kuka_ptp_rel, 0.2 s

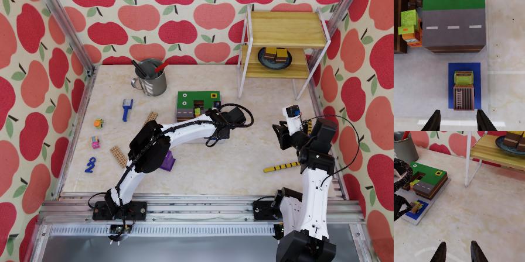R joints -20 41 36 -30 -39 -25, 260 -288 215, 80 37 -47, 41 -91 0, 28. L joints -57 127 103 -51 -25 -54, 321 -65 71, 47 3 -88, -1 -100 -4, 41. Camera -177 -2 968, 48 1 -87, 0 -100 -1

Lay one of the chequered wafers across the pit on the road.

R: GRIP(28.0)
L: PTP_REL {A1 2.15, A2 -5.61, A3 -5.98, A4 5.01, A5 1.59, A6 4.92}
L: GRIP(41.1)
